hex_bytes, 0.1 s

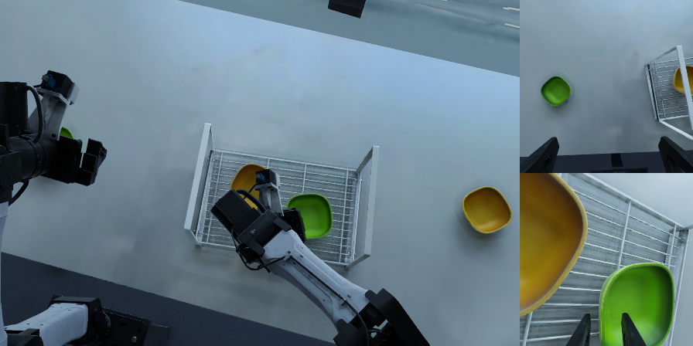R 60 996 231, 34 84 42, 91 -40 7, 30. L -296 744 292, 14 88 46, 96 0 -29, 95. Camera 1057, 0 95 32, 100 0 0

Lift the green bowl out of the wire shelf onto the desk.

7FD8017FB7FE8037F7AF5800800800800800800000
